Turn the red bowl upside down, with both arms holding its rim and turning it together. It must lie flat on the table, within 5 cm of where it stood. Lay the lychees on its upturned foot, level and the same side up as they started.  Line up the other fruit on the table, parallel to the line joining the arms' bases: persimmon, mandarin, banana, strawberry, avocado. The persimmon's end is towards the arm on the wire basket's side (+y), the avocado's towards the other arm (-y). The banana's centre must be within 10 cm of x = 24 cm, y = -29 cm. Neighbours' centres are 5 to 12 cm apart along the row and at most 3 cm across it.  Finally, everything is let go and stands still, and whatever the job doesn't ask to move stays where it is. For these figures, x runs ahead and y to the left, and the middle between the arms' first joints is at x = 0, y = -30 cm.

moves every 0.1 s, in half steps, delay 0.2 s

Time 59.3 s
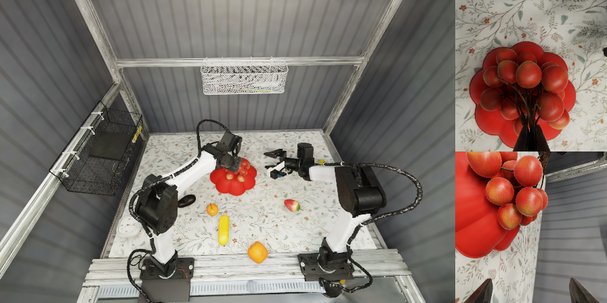C549 R547681395415532542483408536072 L508675384527584547587499452005

hold
L504494501
L510490501
L513490501
L513490501
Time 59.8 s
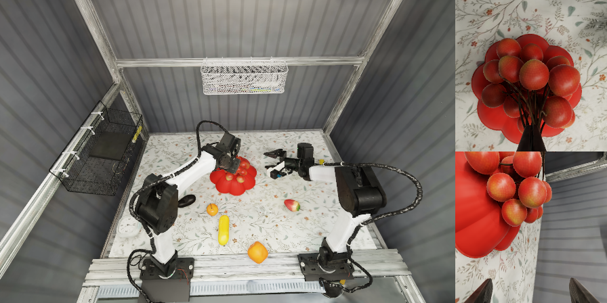C549 R547681395415532542483408536072 L506677383524586546588501453000

L510490501
L510490501
R492502488493510502500 L511488502502502494500
R483504474485518502500 L513488503504504493500
R473506458476530506500 L512488505504502493500
R461502447474536509500 L512488505504502493500
R460502449472542510500 L510486504504502493533
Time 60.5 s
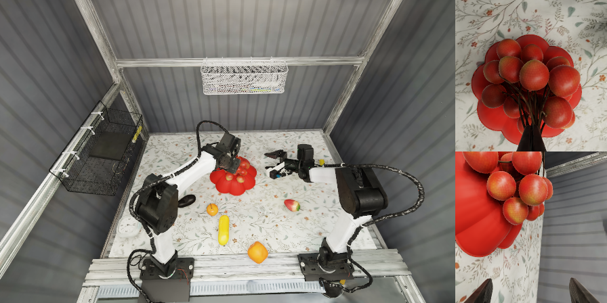C549 R546682392419535547487411543072 L507678383524585546588500453000

R467502455471548509500 L510488504504502493533
R473502461470550511500 L510486504504502495521
R476504461468552509500 L512482505505502494500
R479510460468554509500 L502458491505502494500
R480516456465554509500 L493434478505502494500
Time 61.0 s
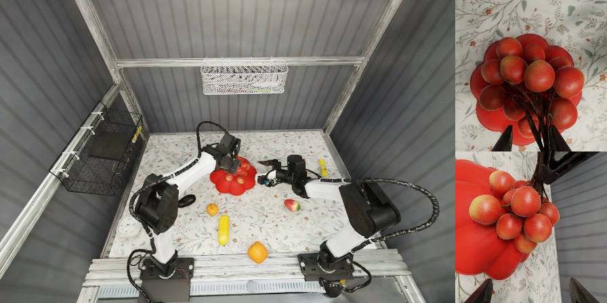C549 R537682382427540556501419559072 L506678383524585546588500453032

R487522457464554508500 L465424470503508497510
R491526458465552507500 L443416468502514501510
R501524466470544503500 L442430476500516503506
R502524470473540503500 L427458487496520507517
R501520472476538503500 L423480491494524510517
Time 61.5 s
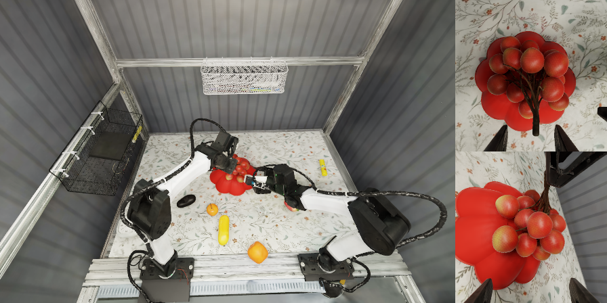C549 R529682371442548565523433570072 L500670379527586544586499449042

R494512468478538504500 L414490492492530512509
R494502479485528505500 L441482491498526509500
R493494483486528507500 L450496491500526506513
R493494481485530505500 L454510492500528506513
R484496473482532505500 L444528491498528506507
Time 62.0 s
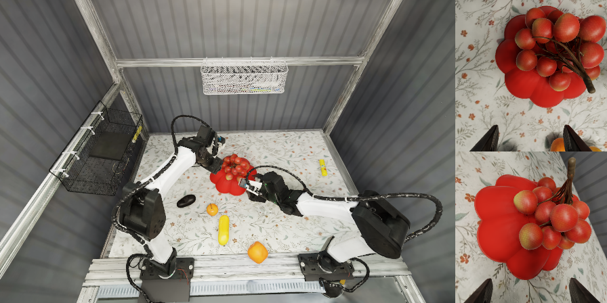C549 R528686365453557567537444574072 L485672378524591535580501440065

R487496475488524505500 L454520495499520504500
R490504472483530504500 L463530497500520503506
R491512465479536503500 L470544498500520503506
R485508468482530503500 L476542500502518501500
R485514463477536502500 L483522507504512501500
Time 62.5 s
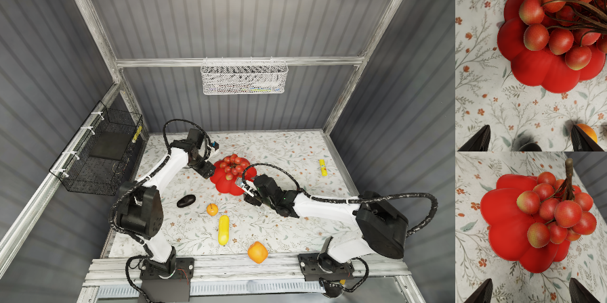C549 R524685361460562568549452573072 L477679377524593529574502432075

R489524458473542500500 L498502511506508500500
R482524447467546501500 L504496511505506497500
R482524442466548502500 L503498508
R489526443465552501500 L503498508
R493528441466552499500 L502498507
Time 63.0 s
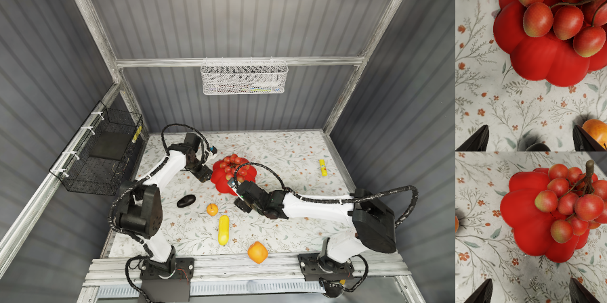C549 R515685351471572563567468567072 L474683376524593527570503429077

R494530439466552497500 L500498506
R496528438466552497500
R496526438466552497500
R494526437466550497500
R494528431463548497500
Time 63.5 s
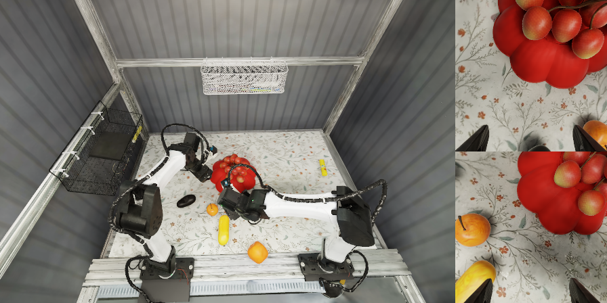C549 R508686341484583553586485550072 L474683377526593528569502428077

R491528428463546497500
R491528426463546497500
R492528427464544495500
R502526443473532492500
R505526449475530492500
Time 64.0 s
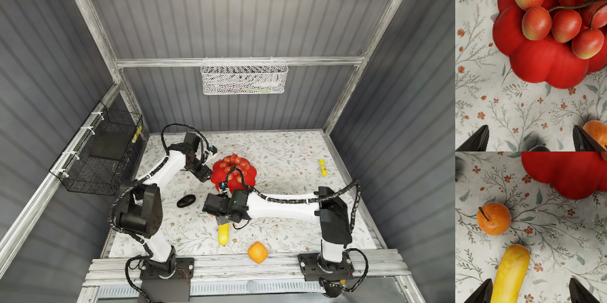C549 R502687331491591540596497528072 L474683377526593528569502428077

R505524454477526490500
R500520455478524492500
R500520457481518491500
R504520461484514491500
R506520466487512491500
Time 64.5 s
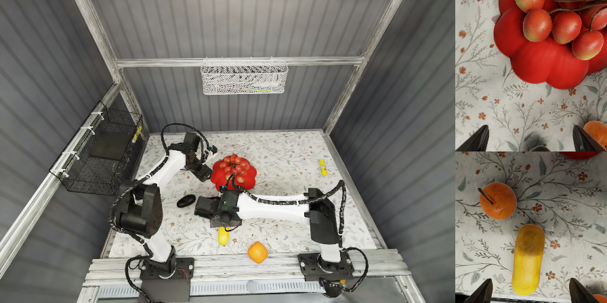C549 R499688324495596528600503509072 L474683377526592528569502428077

R506520468487512491500
R504520469487510491500
R504520469488510489500
R505520473491506489500
R510520477494502489500
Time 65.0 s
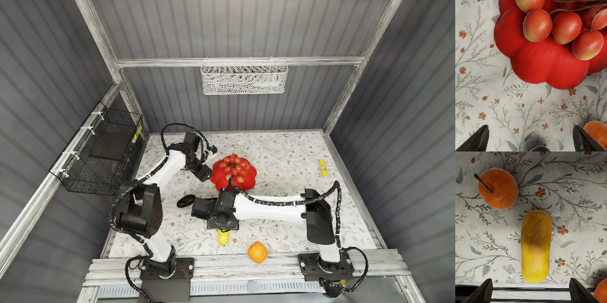C549 R497689320495598521600506499072 L474683377526592528569502428077

R513520482496500489500
R513518485496498489500
R513518488498496487500
R513518488498496487500
R512516489498496490500
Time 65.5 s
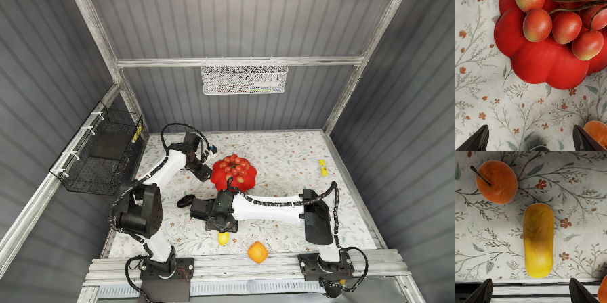C549 R496689318495598518600506496072 L474683377526592528569502428077

R508510494500496494500
R504502498
R503502500
R503502500
hold
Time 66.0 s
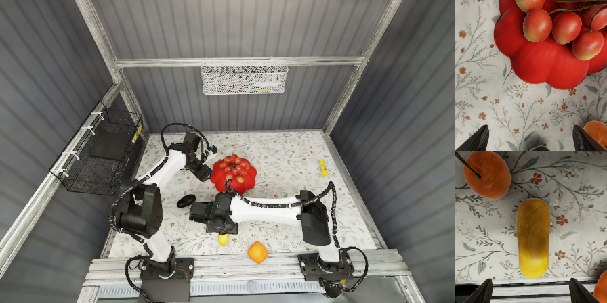C549 R497691317499599517600502497072 L474683377526592528569502428077

hold
R503532505
R504560514
R504558514
R494564519
R487570524502502507500
R487556524502504507500
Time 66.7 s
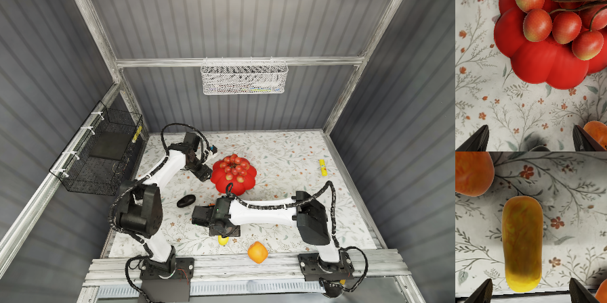C549 R500698316502599516600498499072 L474683377526592528569502428077

R489550525
R486540522502502507500
R489528519502502507495
R494520516502502504495
R497510513500504503490
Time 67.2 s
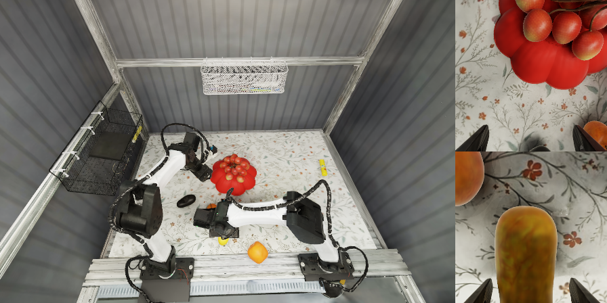C549 R498708318500599517600500499071 L474683377526592528569502428077

R498506511502504501490
R499506513500504500490
R499506513502504501490
R498504511502504501490
R499500507500502503490
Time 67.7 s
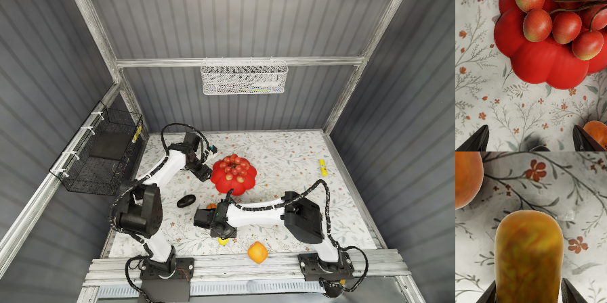C549 R498710319501599517600500499055 L474683377526592528569502428077

R500500503500500500490
R502500501500500500490
R500500500500500500490
R501500498500500500490
R501500498500500500490
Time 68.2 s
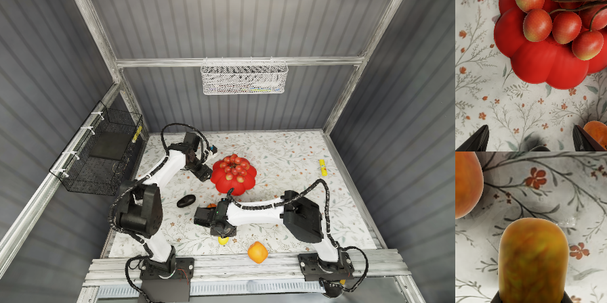C549 R498710320500599517600500498036 L474683377526592528569502428077

R500500500500500500495
R501500498500500500495
R501486498500500500495
R501472496500500500505
R501446493
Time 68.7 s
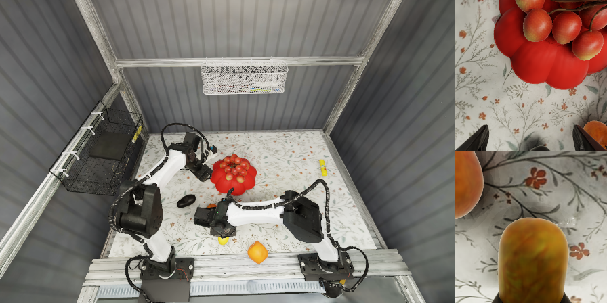C549 R498710320500599517600500498036 L474683377526592528569502428077

R497420492
R494386492
R495360493502500507500
R501382493
R507418492
R512456489
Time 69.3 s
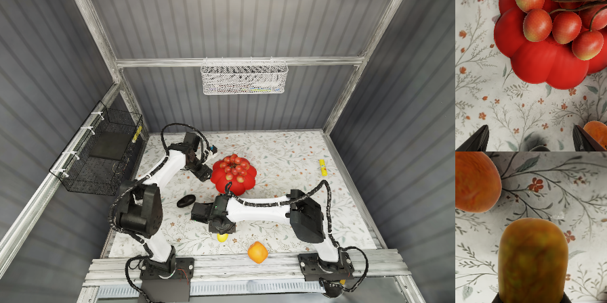C549 R497696320499599517600501498036 L474683377526592528569502428077

R508474491
R501474493
R498474493
R494474495
R493476496
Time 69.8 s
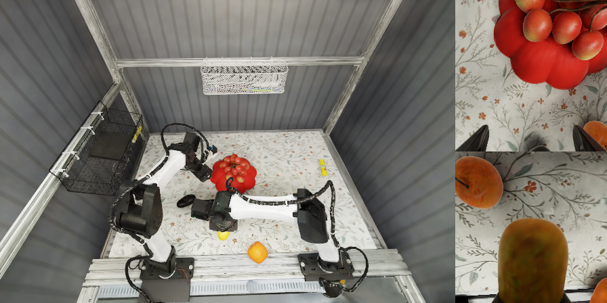C549 R499694320502599517600499497036 L474683377526592528569502428077

R494480498
R497488500
hold
hold
hold
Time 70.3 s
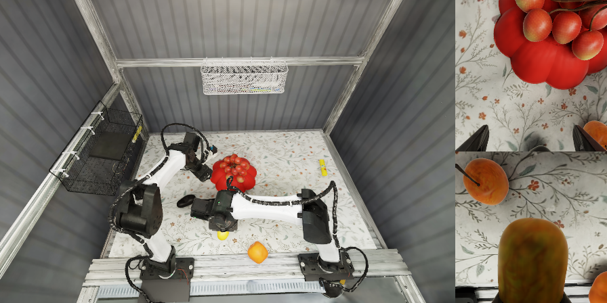C549 R498690319499599517600502498036 L474683377526592528569502428077

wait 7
R509504529
R517504557501496498500
R525508580501494498500
R532510597500492497500
R532514589500490497500
R526536571498488499500
R521558558498488499500
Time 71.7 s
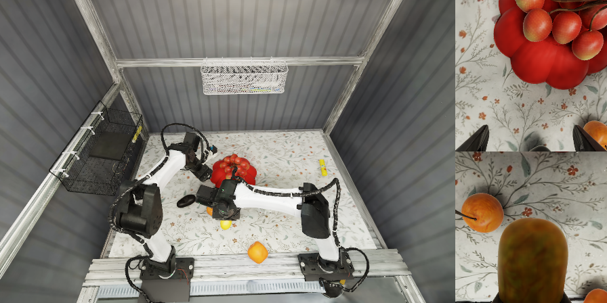C549 R501690331500598518600501497036 L474683377526592528569502428077

R516562543498488499500
R506572529497490500500
R498588517497492500500
R498590509496494499500
R499586507496496499500
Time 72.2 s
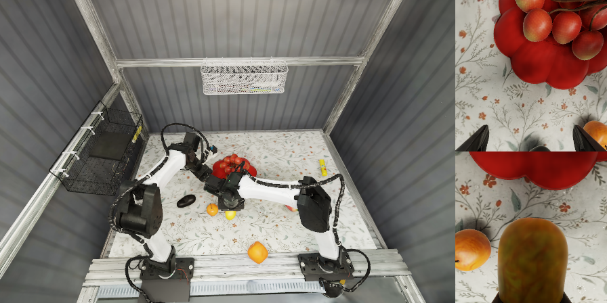C549 R505698341498598519600501502036 L474683377526592528569502428077

R499562507
R500542506
R502532504496500499529
R506532502494500498529
R510532501494500495517
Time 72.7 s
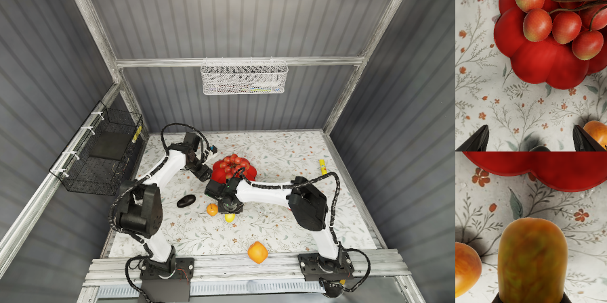C549 R504705342498598520600502503042 L474683377526592528569502428077

R510530501494500495500
R510502495494500495500
R511470488495500496500
R522438493496494499500
R531414504497490500500
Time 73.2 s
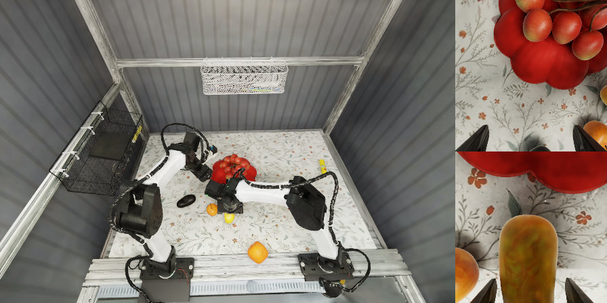C549 R504707342499598519600501503064 L474683377526592528569502428077

R533408508499488504500
R545410521500484506500
R556422527499478504500
R569432531499474502500
R556456517498478499500
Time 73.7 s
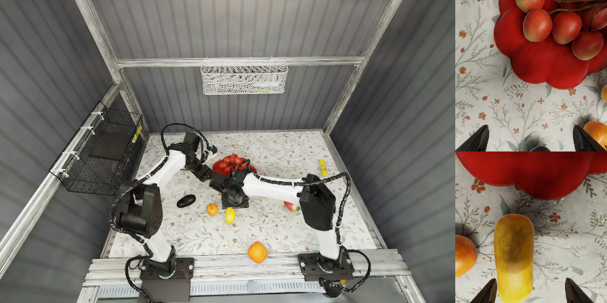C549 R511694345498598518600501509064 L474683377526592528569502428077

R558464513498474499505
R561466516498472499505
R571460522497468500500
R554462520499476502500
R555468522500474503500
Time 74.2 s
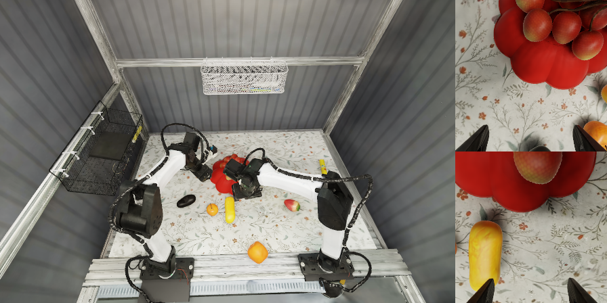C549 R524688352498598517598499521069 L474683377526592528569502428077

R561478519499468502500
R572482523499466502500
R553478522500474503500
R548480524502472504505 L488506484497504503500
R550484525500466506505 L475510470495510506500
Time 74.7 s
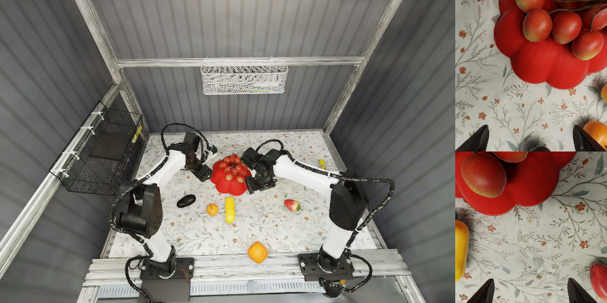C549 R538685360497599516595498532069 L474683377526592528569502428077

R564486530500464506500 L463516457492514509500
R550486525503472505500 L470512458493512508500
R546484524505470507500 L468510448495516509500
R546484524505466507500 L462508440495520509500
R557484532502464507500 L450514430492522512500
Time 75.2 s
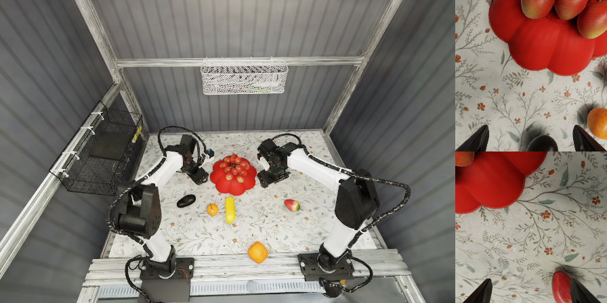C549 R550685366496599514590497544073 L469686373524594523567502425077

R547484525503472505500 L461510445492518509500
R544484525503470505505 L462512443492520509500
R540484524502468507505 L462516440492522509500
R544484528502468507500 L457518433491522511500
R545484531502472507500 L462512440492520509500
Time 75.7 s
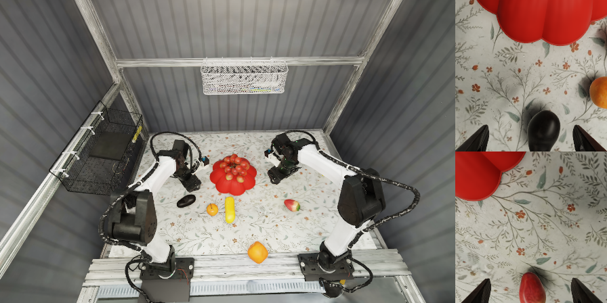C549 R561685372494599513582497557077 L461688365521596518559502420077

R530488523502472507500 L470510450493520508500
R518494516500474506500 L476510455493518508500
R512496511498478506500 L480510459495514506500
R509494511498482506500 L485508463493512505500
R506492511499486507500 L486506467495510503500
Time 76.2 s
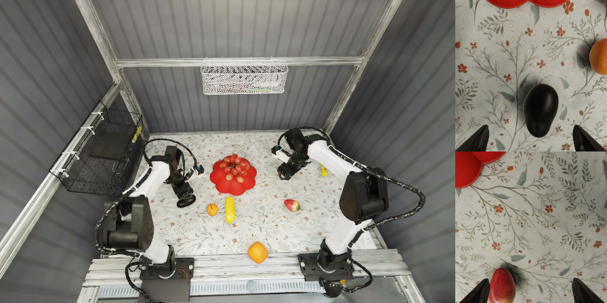C549 R572684377492599513574497568078 L454690357517598512551502414077

R506492508499488507500 L489504470495508503500
R505494507499490507500 L489506470495508503500
R505494507499490507500 L491506468495508503500
R502494507499492507500 L489506470496506502500
R499494504499492507500 L494504473496506502500
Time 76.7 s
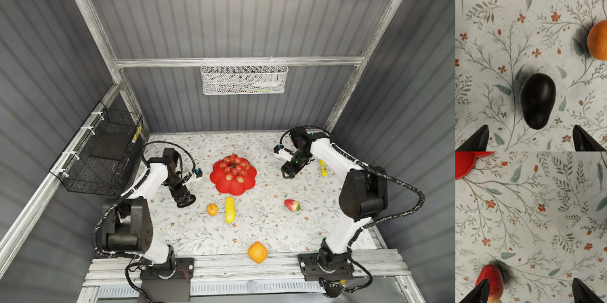C549 R575684380491599513570497571078 L452691354516598510548501412077

R493492502499494507500 L496502478
R490494499498496506500 L500502482
R490494499498498506500 L500502482
R490494499499498507500 L500502482
R490494499499498507500 L500502482
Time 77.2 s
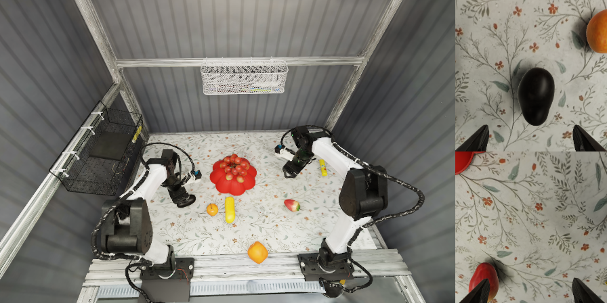C549 R576684380491599512568497573078 L451691353515598509546501411077

R492494501 L500500484
R494494500 L501500490
R497496500 L500502494
hold
hold
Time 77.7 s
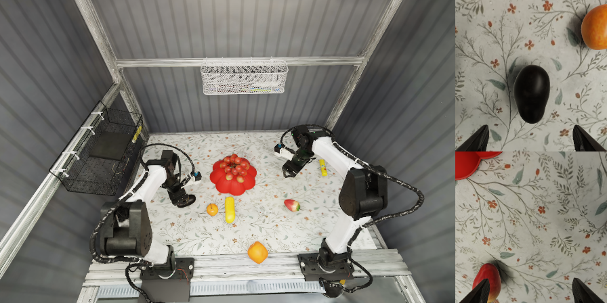C549 R575683380488598512567499574078 L451691351515599508545501411077

hold
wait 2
L503528503
L507558504500502500500
L506556505
L510564516
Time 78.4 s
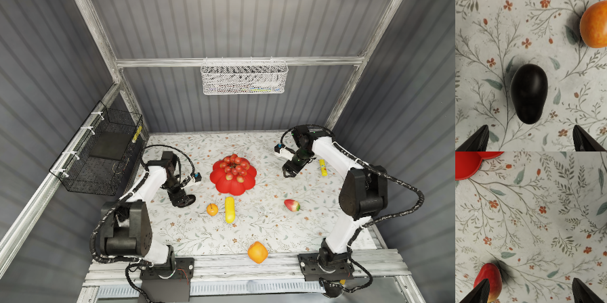C549 R575683380487599512568500574078 L451695349515599507545499411077

L513572525506502500500
L513560522
L513552519
L513540525507502501500
L511532520506500500495
